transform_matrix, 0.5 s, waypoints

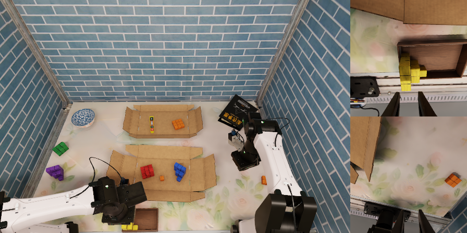R 230 -326 168, -2 0 -100, 34 -94 -1, 19. L 70 116 93, 0 -1 -100, 0 -100 1, 26. Camera -119 -62 895, 64 -1 -77, -1 -100 0
right matrix: 0.939 0.343 -0.017 0.230 0.343 -0.939 0.002 -0.326 -0.016 -0.008 -1.000 0.168; gripper: 0.019
left matrix: 1.000 -0.005 -0.002 0.070 -0.005 -1.000 -0.012 0.116 -0.001 0.012 -1.000 0.093; gripper: 0.026

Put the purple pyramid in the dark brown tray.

right matrix: 0.939 0.343 -0.017 0.230 0.343 -0.939 0.002 -0.326 -0.015 -0.008 -1.000 0.168; gripper: 0.020
left matrix: 0.993 -0.115 0.002 0.089 -0.115 -0.993 0.009 0.154 0.001 -0.009 -1.000 0.180
